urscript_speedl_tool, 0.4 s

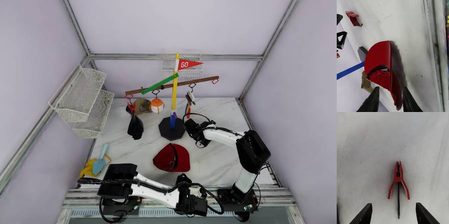R 237 811 459, 38 82 43, 70 4 -71, 61. L 82 786 201, 14 68 72, -29 72 -63, 34. Camera 885, 1 77 64, 100 -1 0

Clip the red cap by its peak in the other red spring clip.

speedl(in_tool([0.001, -0.004, 0.000, 0.01, 0.01, 0.01]), a=5) # right
rq_move(83) # right
speedl(in_tool([0.002, -0.002, 0.000, 0.00, 0.00, 0.00]), a=5) # left
rq_move(161) # left
